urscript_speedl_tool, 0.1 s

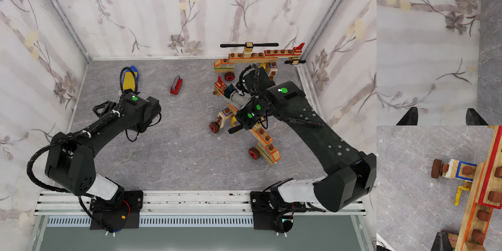R 170 684 382, -25 94 23, 67 0 74, 0. L -328 651 397, -88 26 39, 28 96 0, 50. Camera 879, -2 88 47, 100 2 0

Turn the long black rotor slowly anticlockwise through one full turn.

speedl(in_tool([0.005, -0.001, 0.003, 0.00, 0.00, 0.00]), a=5) # right
rq_move(255) # right
speedl(in_tool([0.000, 0.000, 0.000, 0.00, 0.00, 0.00]), a=5) # left
rq_move(125) # left
